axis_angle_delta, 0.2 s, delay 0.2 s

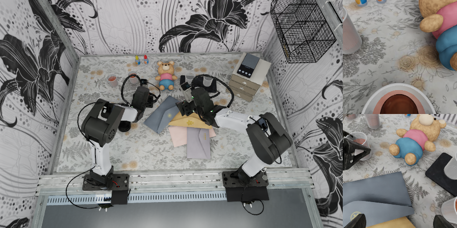R 362 -49 115, 66 46 -59, 57 -82 0, 76. L 448 144 36, 80 -11 -59, -14 -99 -1, 49. Camera -166 21 995, 46 -1 -89, -3 -100 0

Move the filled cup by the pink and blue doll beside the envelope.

right rotation: 0.52 -0.85 0.04 0.1; gripper: 7.6
left position: 0.0 0.0 0.0; gripper: 7.6
